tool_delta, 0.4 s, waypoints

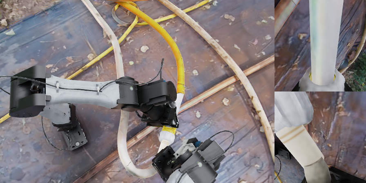R 65 841 25, -35 92 18, 57 36 -74, 25. L 109 873 147, 57 77 -30, 77 -62 -14, 46. Camera 1003, 0 96 29, 100 0 0

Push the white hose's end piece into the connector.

R483510500498501496475 L497500500501498499454
